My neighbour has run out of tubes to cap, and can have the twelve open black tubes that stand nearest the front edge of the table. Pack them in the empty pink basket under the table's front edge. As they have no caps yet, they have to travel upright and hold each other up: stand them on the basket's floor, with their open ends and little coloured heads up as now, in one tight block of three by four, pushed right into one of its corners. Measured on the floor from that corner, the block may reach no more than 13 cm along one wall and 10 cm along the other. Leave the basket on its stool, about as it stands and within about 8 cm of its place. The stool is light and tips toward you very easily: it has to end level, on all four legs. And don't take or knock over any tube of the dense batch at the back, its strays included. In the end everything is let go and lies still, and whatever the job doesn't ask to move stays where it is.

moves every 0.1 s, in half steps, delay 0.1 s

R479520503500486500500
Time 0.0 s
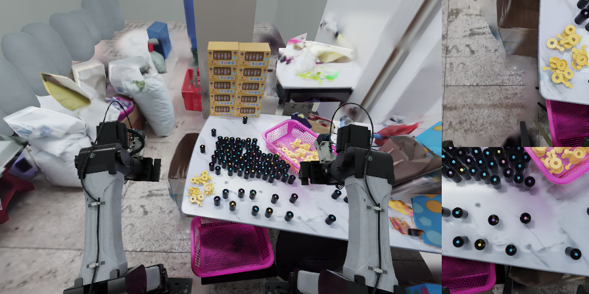C548 R574638342501589546600499500092 L438636345501587549600500497092

R455542506499472498500
R455536504500472500500
R445530500504464498500
R438528504509460500500
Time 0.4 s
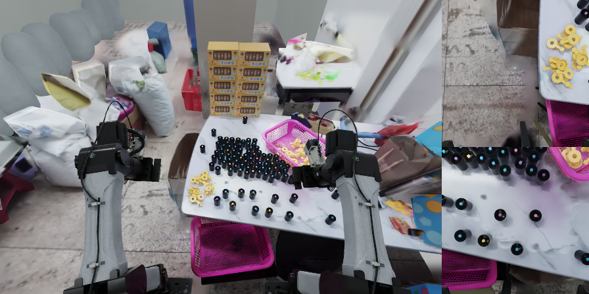C548 R570646343497591542600499509092 L438636345501587549600500497092

R444522501507464501500
R443528499504462500500
R437532502505458502500
R445526500505462502500
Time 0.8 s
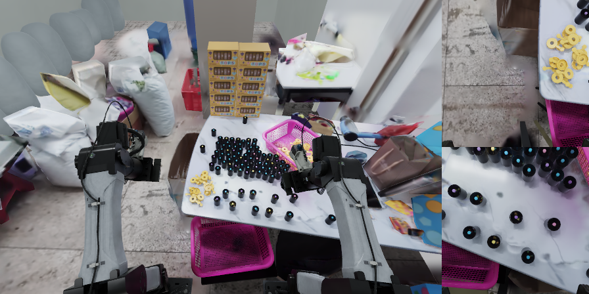C548 R562654344490591540596499527092 L438636345501587549600500497092

R444528501505460502500
R437532505507456501500
R444526501505462502500
R441530500503462501491
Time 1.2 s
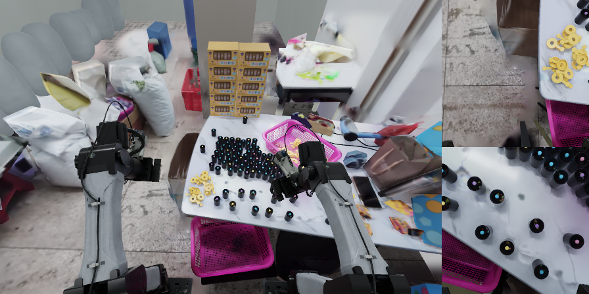C548 R553661345482591538590499545092 L438636345501587549600500497092

R437538505503458501491
R446536505501462502495
R445544503499460503491
R438546507501458502491
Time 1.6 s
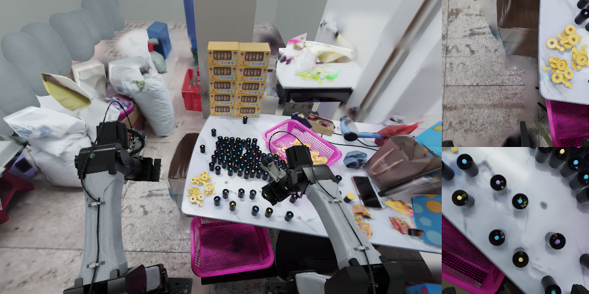C548 R545667346476591534580499560082 L438636345501587549600500497092

R443538504501462502500
R442542502499460503491
R438544504501458502491
R446540502501462502495
